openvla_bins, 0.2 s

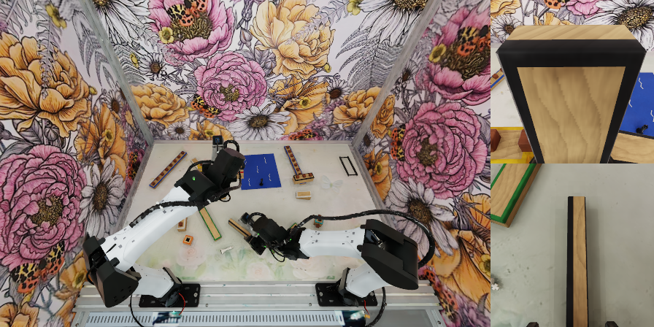R 19 279 834, -54 14 83, 61 -61 50, 43. L -85 0 724, -9 -34 93, 100 -6 7, 31. Camera 866, 1 -64 -77

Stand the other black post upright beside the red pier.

125 129 132 129 127 129 116 128 128 128 128 128 128 0
